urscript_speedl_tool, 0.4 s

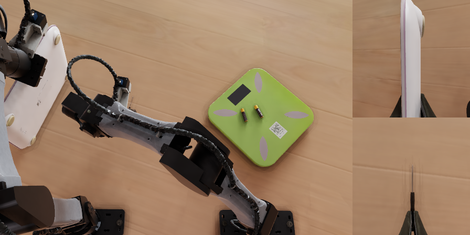R -149 797 310, 14 88 46, 98 -4 -21, 5. L -333 586 350, -10 89 44, 92 25 -31, 20. Camera 849, 0 93 36, 100 0 0

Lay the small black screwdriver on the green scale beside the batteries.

speedl(in_tool([0.092, 0.112, 0.020, -0.18, 0.03, 0.29]), a=5) # right
rq_move(255) # right
speedl(in_tool([0.000, 0.000, 0.000, 0.00, 0.00, 0.00]), a=5) # left
rq_move(255) # left
